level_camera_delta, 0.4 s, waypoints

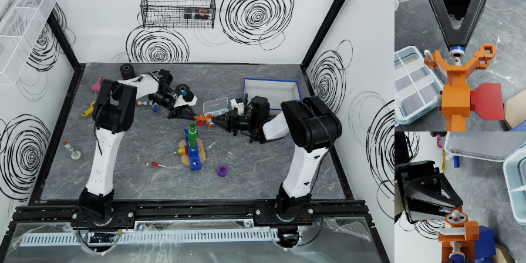R 92 773 543, -91 27 30, 26 96 -8, 11. L 2 791 572, 84 48 -26, -31 2 -95, 13. Camera 860, 2 85 53, 100 -3 0

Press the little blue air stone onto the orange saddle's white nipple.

R494501501499499499489 L500500500500500500487
